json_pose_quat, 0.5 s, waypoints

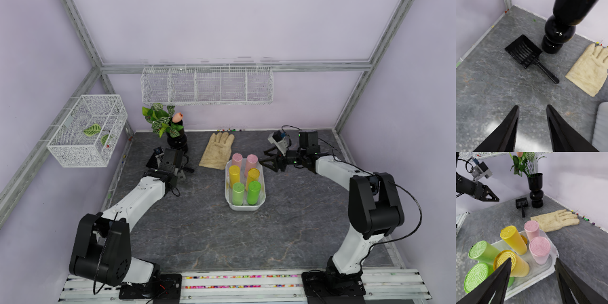R 424 -105 177, 33 86 -39, 90 -42 -15, 58. L 370 277 138, 61 24 -76, 45 -89 8, 41. Camera -124 51 872, 64 -1 -77, -1 -100 0
{"right": {"position": [0.424, -0.105, 0.177], "rotation": [0.347, -0.725, -0.413, -0.428], "gripper": 0.058}, "left": {"position": [0.370, 0.277, 0.138], "rotation": [0.044, -0.908, -0.229, -0.347], "gripper": 0.041}}

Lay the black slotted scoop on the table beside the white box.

{"right": {"position": [0.400, -0.163, 0.184], "rotation": [0.206, -0.853, -0.275, -0.393], "gripper": 0.065}, "left": {"position": [0.426, 0.281, 0.107], "rotation": [0.096, -0.816, -0.444, -0.357], "gripper": 0.040}}
